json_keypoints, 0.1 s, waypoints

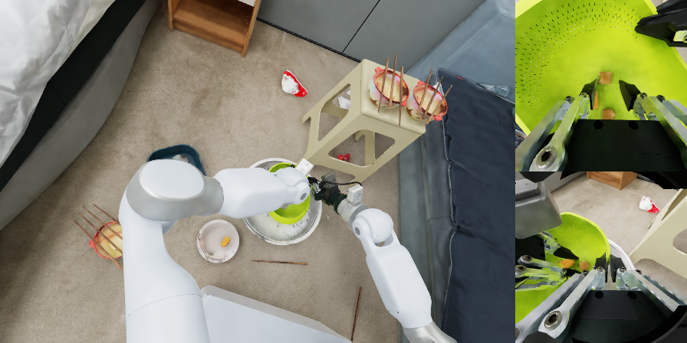R 627 23 227, 56 53 -64, 69 -73 0, 9. L 584 71 175, 39 -23 -89, -34 -93 9, 42. Camera 194 302 1025, 43 -11 -90, 29 -92 26
{"right": {"points": [560.5, -40.4, 303.5, 617.4, 33.3, 226.5, 637.1, 12.5, 226.5]}, "left": {"points": [537.3, 98.2, 282.8, 573.0, 42.2, 178.2, 594.1, 99.7, 172.7]}}

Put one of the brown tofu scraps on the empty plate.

{"right": {"points": [559.8, -39.7, 302.9, 620.3, 30.9, 226.3, 633.9, 16.3, 226.2]}, "left": {"points": [542.7, 98.1, 268.5, 581.4, 50.8, 162.8, 596.6, 92.5, 159.1]}}
